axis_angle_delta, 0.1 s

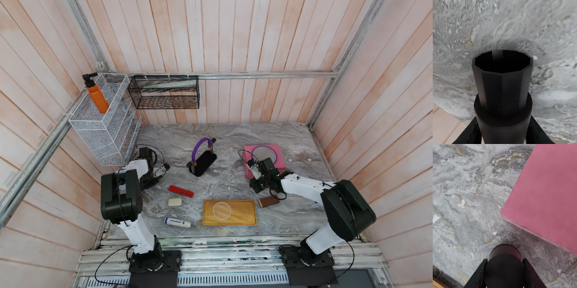R 320 -137 46, 43 25 -87, 49 -87 0, 38. L 351 402 24, 18 25 -95, -75 -59 -29, 43. Camera -115 59 895, 63 -1 -78, -3 -100 -1

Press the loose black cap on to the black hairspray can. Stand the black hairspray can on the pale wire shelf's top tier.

right position: -0.5 0.6 5.3; rotation: -0.07 -0.02 1.00 6.3; gripper: 0.0
left position: 0.3 -1.2 7.1; rotation: -0.34 -0.92 -0.21 4.2; gripper: 0.0
